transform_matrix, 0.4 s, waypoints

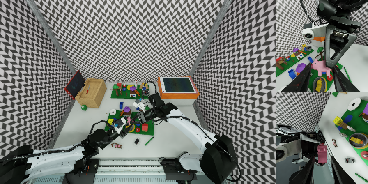R 201 -20 221, -18 88 -44, 45 -33 -83, 39. L 202 3 219, 67 -74 -8, -74 -65 -16, 48. Camera -47 -54 795, 64 1 -77, 0 -100 -1
right matrix: 0.874 0.451 -0.182 0.201 0.351 -0.327 0.877 -0.020 0.337 -0.830 -0.445 0.221; gripper: 0.039
left matrix: -0.065 -0.741 0.668 0.202 -0.161 -0.653 -0.740 0.003 0.985 -0.155 -0.077 0.219; gripper: 0.048

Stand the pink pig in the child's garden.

right matrix: 0.872 0.456 -0.180 0.201 0.348 -0.319 0.881 -0.020 0.344 -0.831 -0.437 0.223; gripper: 0.010
left matrix: -0.063 -0.734 0.676 0.203 -0.169 -0.660 -0.732 0.003 0.984 -0.160 -0.082 0.220; gripper: 0.037
